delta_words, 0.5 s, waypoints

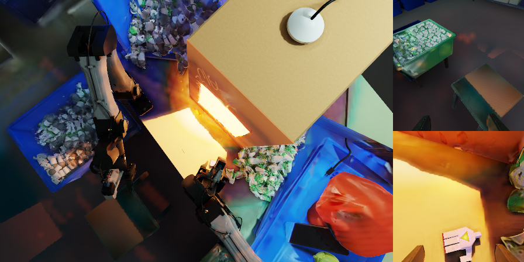R 73 929 -79, 27 76 60, 91 1 -42, 69. L -261 801 -148, 3 44 -90, -100 1 -3, 55. Camera 974, 0 100 7, 100 0 0

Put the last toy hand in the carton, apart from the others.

R right 7 down 31 away 11 tipnear 1 open 1 L right 0 tipaway 0 open 1
